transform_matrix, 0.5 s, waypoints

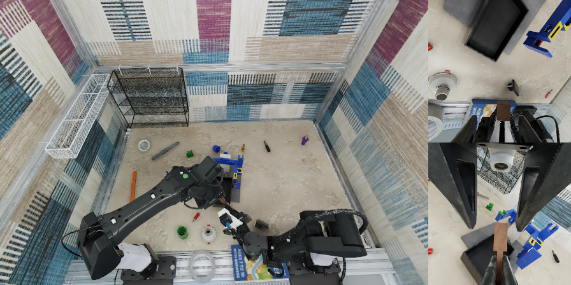R 180 6 151, 90 42 -6, 40 -80 45, 5. L 195 40 185, 14 -41 -90, 40 -81 43, 44. Camera -112 48 915, 62 0 -79, -3 -100 -2
right matrix: -0.144 0.401 0.905 0.180 0.427 -0.799 0.423 0.006 0.893 0.447 -0.056 0.151; gripper: 0.005
left matrix: 0.906 0.402 0.135 0.195 0.421 -0.811 -0.407 0.040 -0.054 0.425 -0.903 0.185; gripper: 0.044

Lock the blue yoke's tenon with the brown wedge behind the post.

right matrix: -0.150 0.402 0.903 0.180 0.423 -0.799 0.427 0.005 0.894 0.446 -0.050 0.152; gripper: 0.000
left matrix: 0.907 0.396 0.143 0.201 0.418 -0.804 -0.423 0.030 -0.053 0.444 -0.895 0.174
